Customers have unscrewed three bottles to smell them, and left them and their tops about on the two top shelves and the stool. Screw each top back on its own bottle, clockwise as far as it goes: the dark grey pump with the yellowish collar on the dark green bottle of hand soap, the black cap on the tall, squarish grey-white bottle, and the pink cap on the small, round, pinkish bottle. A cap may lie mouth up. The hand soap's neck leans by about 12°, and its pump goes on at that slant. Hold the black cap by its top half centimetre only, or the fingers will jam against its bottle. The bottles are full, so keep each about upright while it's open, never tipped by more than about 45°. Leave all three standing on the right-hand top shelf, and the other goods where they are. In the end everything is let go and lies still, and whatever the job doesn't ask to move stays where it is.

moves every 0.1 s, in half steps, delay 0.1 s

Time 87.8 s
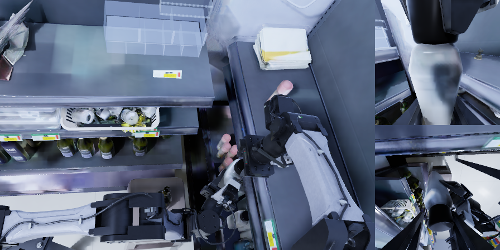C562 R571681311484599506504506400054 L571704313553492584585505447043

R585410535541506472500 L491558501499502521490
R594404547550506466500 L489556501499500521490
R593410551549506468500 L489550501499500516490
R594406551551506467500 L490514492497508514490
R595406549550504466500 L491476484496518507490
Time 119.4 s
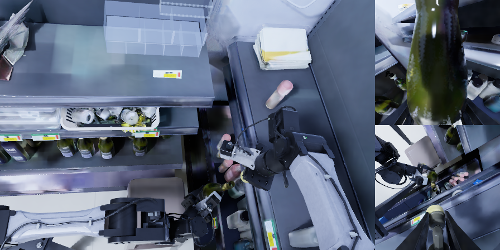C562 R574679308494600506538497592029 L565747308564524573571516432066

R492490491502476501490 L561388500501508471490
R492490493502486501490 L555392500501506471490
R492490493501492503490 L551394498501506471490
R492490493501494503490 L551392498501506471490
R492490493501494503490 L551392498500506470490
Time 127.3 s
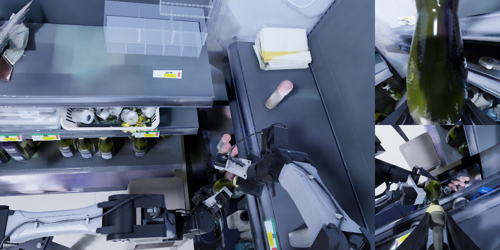C562 R575698309491599510536494593029 L572735308569518570570509429066

R498500499507554504490 L506480500501500492490
R499494497508556503490 L508474501501500490490
R499492497506558502490 L508474501499500489490
R499492497506558500490 L508474501499500489490
R499490496506556500490 L508474501499500489490
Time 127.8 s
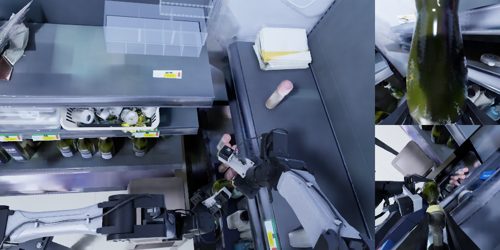C562 R576700309492598517565492576029 L571736309568519571570511429066

R499488496508556501490 L509474499499500489490
R499488496508556501490 L509474499499500489490
R499486496506558500490 L508474501499500489490
R499486497509558499490 L508476501499500489490
R501486498509560499490 L508476501499500489490
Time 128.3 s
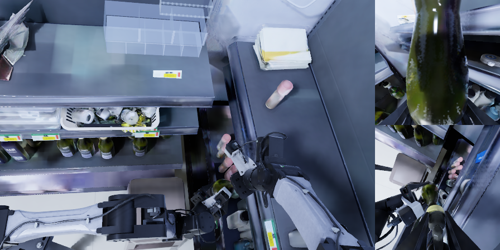C562 R576700308497597523587491549029 L572736309568519571570510429066

R501488498511560499490 L506476500501500490490
R504488499510564501490 L506476500501500490490
R505486504513574505490 L504476501501498490490
R504486506514582507490 L501476504503494491490
R503486510519590506490 L497476508503492492490
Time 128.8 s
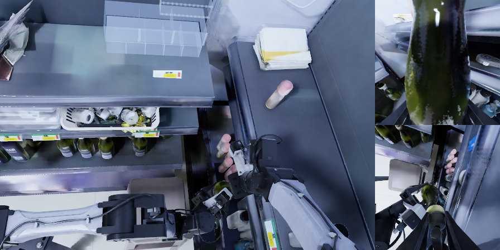C562 R576700306505597523595489528029 L573736307571519568567508427066

R504488508519588506490 L497478509504490493490
R505488504516576503490 L501480504502496494490
R506488500513568500490 L504482501502498494490
R506490500511566499490 L504482499500500494490
R506490500511564499490 L507484498500500494490
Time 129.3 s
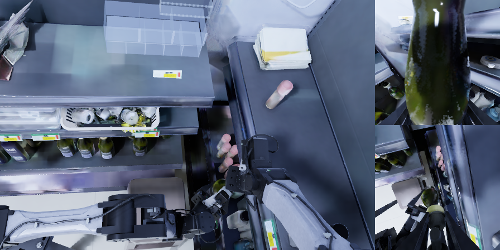C562 R576699307513595528598493480029 L572735309568518571571509430066

R506490502511564499490 L505484498500502494490
R506488502511562499490 L507482498501502492490
R504488501509562499490 L507482498501502492490
R504488499510564501490 L507482498501502492490
R504488499511566499490 L507482498501502492490
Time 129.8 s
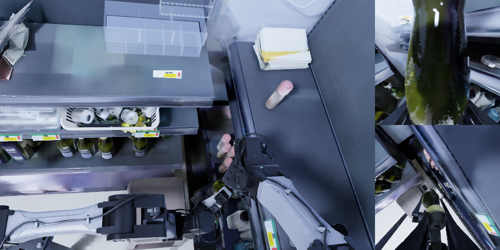C562 R577700306521594526585496447029 L572736309568518571571510430066

R504488499511566499490 L507482498501502492490
R502488501511568499490 L507482498499502491490
R502488501511554499490 L506482500501500492490
R499488504513544500490 L501482504502496494490
R496488507516536503490 L494482511504492495490
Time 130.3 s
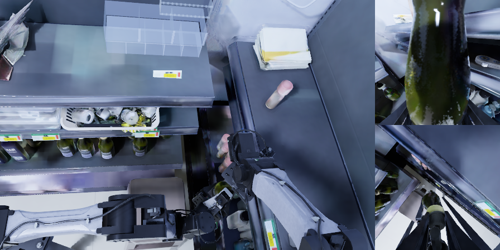C562 R578700304529594520570493429029 L573736307572519567567507426066

R494488513517534506490 L490484516506490496490
R490488516517532506490 L490484518506488496490
R490488516517532506490 L490484518506488496490
R490488516517532506490 L490484516506488496490
R492488516517532506490 L490484516506488496490
R492488516517532506490 L491484514505490498490
R493490514517532506490 L494484513505492498490
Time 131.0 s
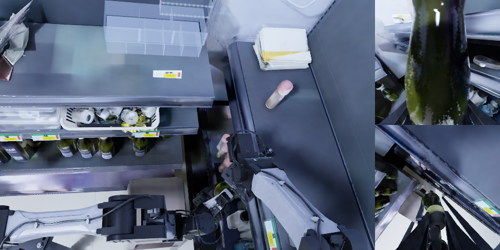C562 R578699304530593519569493428029 L573736306572518567567507426066

R493490514517532506490 L494486511503492497490
R495490515517532506490 L496486507503494497490
R495490513517532506490 L498486506503496497490
R497490514517534506490 L498486506
R497490514517534506490 L501486504
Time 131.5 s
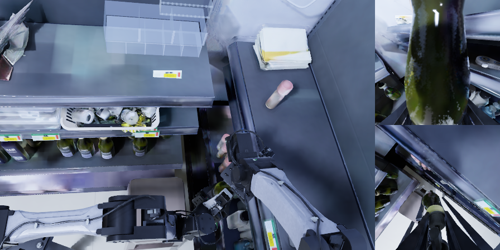C562 R577699304530593520569493428029 L573735307570518569569507428066

R498490512517534506490 L501488504
R498490512515534505490 L501488504
R498490512515534505490 L501488503
R498490512515534505490 L501488503
R498490512515534505490 L501488503
R498492512515534505490 L501488503
R500490513515534505490 L502488501
R500492513515532505490 L502488501
R500490513515532505490 L502488501
R500492513515534505490 L502488501
R497484508513522505490 L502488501
R496476505511510504490 L502490501
R496476505511510504490 L504490501
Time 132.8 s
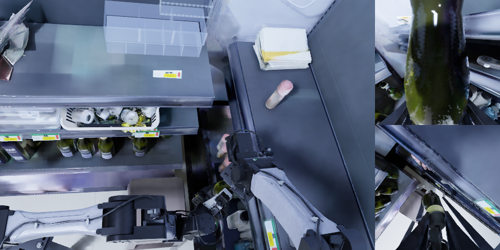C562 R577699304529594520569494428029 L572735307569518570570509429066

R496478505511510504490 L504490499
R497484503509514503522 L504496495498504495490
R497490501509514503522 L504502493498504495490
R497490501509514503519 L505502491496506494490
R504482508508506496500 L506538481490514499490
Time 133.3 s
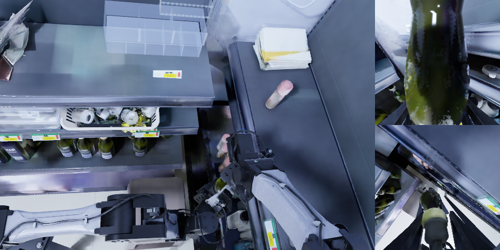C562 R576698304527594521567498426049 L572728310565513575574511434066

R502486505 L506550477488516498490
R502488505 L506548477490516499490
R502488505 L505548479490516499490
R504488506 L505548479490514499490
R494460500 L502546482491512501490
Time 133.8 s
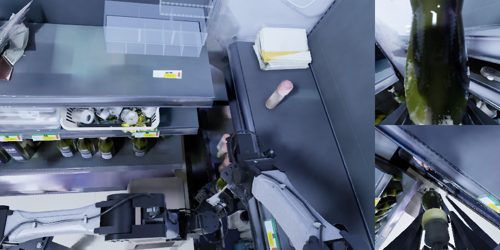C562 R575698304527594522565499424049 L573727310566512574573509433066

R486434493 L496544486495510502490
R479412488 L492546491498506506490
R480394485507502498500 L489554494499504515490
R486390478507506498500 L485560495499502521490
R490396473505506498500 L484554497501502522490
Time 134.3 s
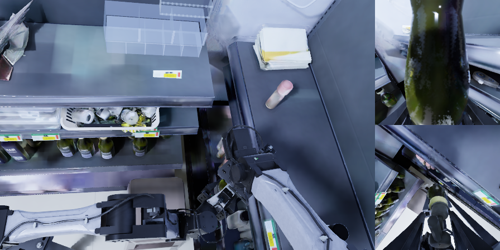C562 R570688303526594523567500426049 L575727308570509571571501430066

R519408464509514499500 L488538498501500517490
R545418456516520501500 L491524501501500515490
R558426454521524501500 L493518502501500511490
R564436454523524501500 L482492521503494510490
R564454450518524502500 L471468541506486508490
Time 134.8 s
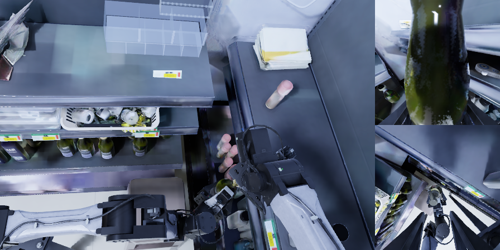C562 R573671298525592531561510421050 L574731308570514570570505429066

R566464449518524502500 L462446557506480506490
R548474464512518502500 L472430556506480502490
R543472462516516503500 L480388565508476494490
R540472459518514504500 L486352567511474487490
R533478467516512503500 L495356553511478485490
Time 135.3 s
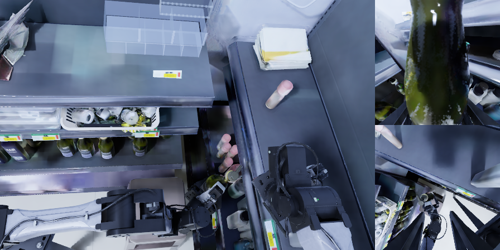C562 R583665290528589536549519415050 L566736314564522574573513433066

R534470463518512504500 L489354557511476485490
R522482478512506502500 L489384545511480487490
R529480464512510502500 L477384549511478491490
R533474454516510501500 L473376554511478493490
R538466443520514503500 L471356560511476493490
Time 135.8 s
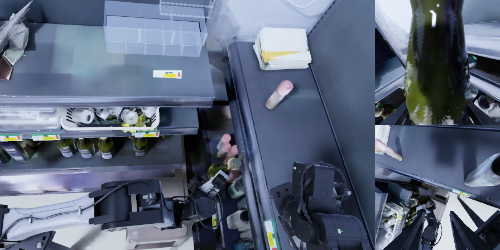C562 R589660283529586542540529413050 L565724320560518578577513438066

R527474458515510501500 L481362550510480489490
R512486479508502501500 L489380538509482486490
R510488476508504501500 L500380525509490486490
R519480462513510500500 L507378517508494488490
R530470445517516499500 L515358518508498488490
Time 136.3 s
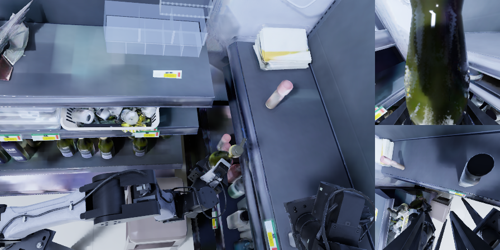C562 R593656275532583547531537413050 L563713325556515581581513442066

R527466439522518497500 L534344505508506484490
R515476461514508496500 L530358504506506483490
R512478466515508494500 L544362494505512480490
R516478465515510494500 L556366485505516480490
R517478470515510493500 L551378488506514483490
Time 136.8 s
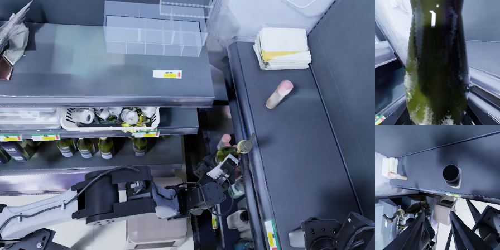C562 R598651264538578550520546413050 L567703325559513579578512439066

R507484486511502493500 L558364478505518479490
R499490502506494496500 L563352469506520477490
R501494509503492497500 L553358474506516477490
R501494509504494495500 L541364478506512477490
R504492508504494495500 L546356471507516475490
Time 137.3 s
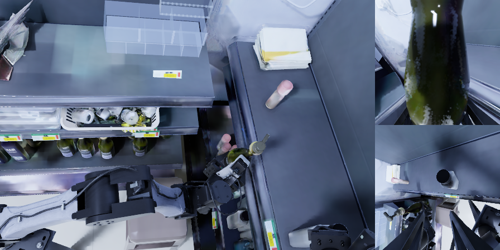C562 R598649260541575552516550415050 L574699322567513573573510432066

R504492508504496495500 L539364479506512477490
R504492508504498495500 L535364484507508475490
R504492506506500496500 L546350471505514472490
R504492506505500498500 L539356473507512475490
R504492506 L535360478507510475490
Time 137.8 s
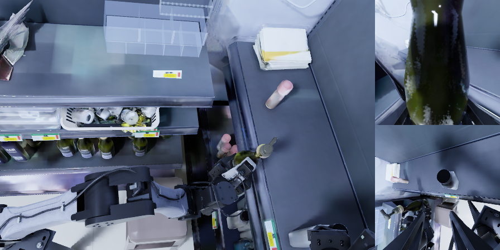C562 R599650260541575552518549415050 L579696319571513569569509428066

R504492506 L543350468505514472490
R503494503 L536354474507512475490
R502496501 L532356481507508475490
L540346469505514472490
L534352474505512474490
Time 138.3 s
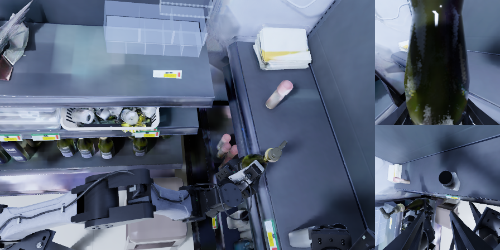C562 R599649261542574553519550416050 L583693316575512565564508424066

L531354479505510472490
L523360482505506472490
L534354467505512474490
L533354471505510474490
L530354474505510472490
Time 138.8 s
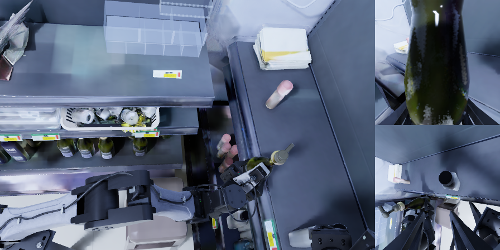C562 R599649261542574553519550416050 L586691313578513561561507421066

L539352460505516472490
L533362467505512474490
L527362476505510474490
L538358462505514474490
L532368469504512476490
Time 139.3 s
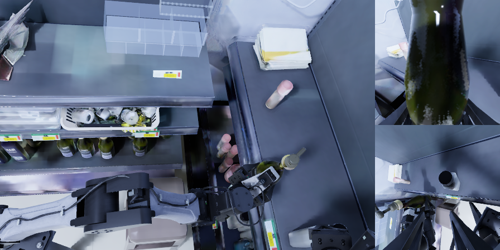C562 R599649261542574553519550416050 L591686308582511556556505417066

L552374459503518478490
L569388447502526482490
L579406442501530485490
L586436447497540490490
L588476454496548499490
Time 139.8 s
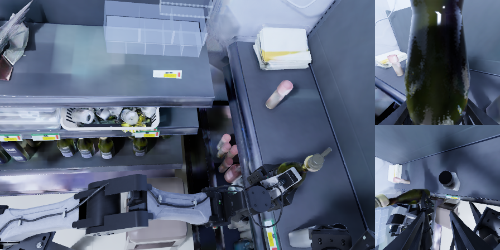C562 R599649261542574553519550416050 L601672303588505547547501412066

L579512466493554508490
L569526471492558512490
L540546488491542514490
L519552500492528512490
L508548501493516508490
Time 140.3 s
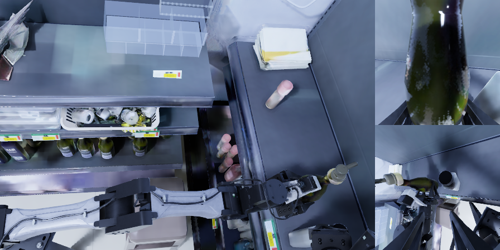C562 R599649261542574553519550416050 L615680296597514520520499402066

L508528494496512501490
L510504491498508493490
L511478491498506487490
L511466493499504485490
L510474495499504485490
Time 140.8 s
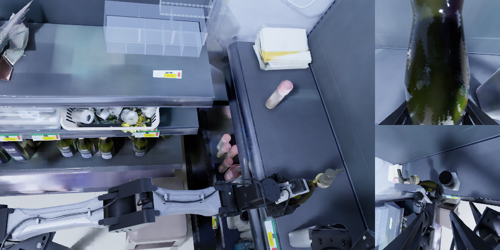C562 R599649261542574553519550416050 L614694297596523516517498401066

L508482494498504487490
L508486494498504487490
L508492494498504489490
L508498494499504489490
L508502494499504491490
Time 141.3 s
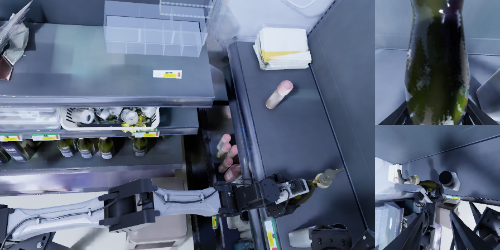C562 R599649261542574553519550416050 L614694297596522516517498401066

L506506494498504493490
L504506495498504495490
L504506495498504495490
L504506495498504495490
L504506495498504495490
L504504495498504495490
L504506495498504495490
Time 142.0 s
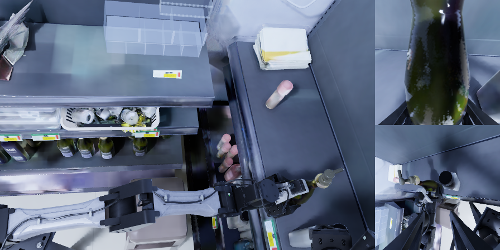C562 R599649261542573553519550416050 L615694297597520516517498401066

L504506495
L501504496
L501506496
L499506497
L499506497
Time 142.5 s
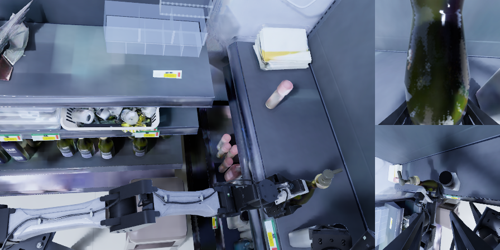C562 R599649261542573553519550416050 L615694296597517515515497401066

L499506497
L499506497
L499506497
L499506497
L498512499
L498516499
L498520499
L498524499
